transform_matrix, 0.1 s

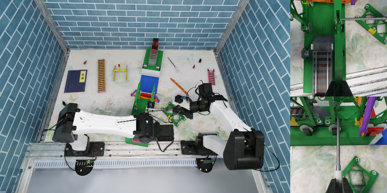R 182 -172 117, 13 76 -63, 98 -19 -2, 11. L 79 -19 170, 50 -8 -86, -19 -98 -2, 11. Camera -171 13 890, 49 -3 -87, -1 -100 2
right matrix: 0.138 0.981 0.134 0.182 0.617 -0.191 0.764 -0.172 0.775 -0.023 -0.632 0.117; gripper: 0.011
left matrix: 0.847 -0.187 0.498 0.079 -0.169 -0.982 -0.081 -0.019 0.504 -0.015 -0.863 0.170; gripper: 0.011

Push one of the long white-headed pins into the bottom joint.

right matrix: 0.140 0.981 0.134 0.182 0.617 -0.192 0.763 -0.172 0.774 -0.025 -0.632 0.117; gripper: 0.000
left matrix: 0.846 -0.188 0.499 0.086 -0.165 -0.982 -0.090 -0.021 0.507 -0.006 -0.862 0.171; gripper: 0.000
